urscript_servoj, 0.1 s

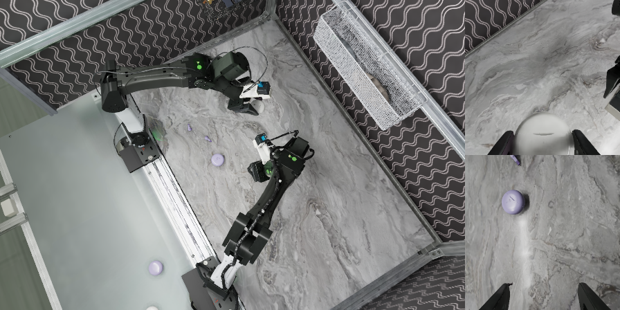R joints 30 118 102 -72 -31 -52, 310 -35 130, -23 46 -86, 95 -8 -30, 57. L joints -20 88 84 -41 19 17, 387 113 262, 53 -50 -69, -69 -73 0, 49. Camera 84 -261 1238, 15 26 -95, 87 -50 0
servoj([0.5220, 2.0610, 1.7852, -1.2606, -0.5386, -0.8995]) # right
rq_move(93) # right
servoj([-0.3539, 1.5362, 1.4646, -0.7137, 0.3248, 0.3011]) # left
rq_move(116) # left

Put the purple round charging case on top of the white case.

servoj([0.6228, 2.0639, 1.8234, -1.2958, -0.3905, -0.6759]) # right
rq_move(67) # right
servoj([-0.3345, 1.4806, 1.5674, -0.8355, 0.1712, 0.1793]) # left
rq_move(239) # left
